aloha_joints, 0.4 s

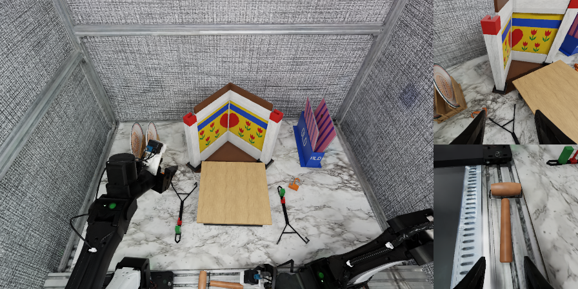R joints 103 65 8 19 16 12, -13 -25 45, 11 79 -60, 99 -13 0, 45. L joints -5 47 44 -24 22 11, 284 216 266, 79 -45 -42, -50 -87 -1, 56. Camera -151 66 873, 65 -1 -76, -2 -100 0
[-0.087, 0.818, 0.769, -0.425, 0.385, 0.193, 0.59, 1.797, 1.141, 0.132, 0.332, 0.280, 0.218, 0.47]

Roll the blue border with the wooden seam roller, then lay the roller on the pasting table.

[-0.087, 0.818, 0.769, -0.425, 0.385, 0.193, 0.59, 1.732, 1.438, 0.153, 0.623, 0.211, 0.173, 0.46]
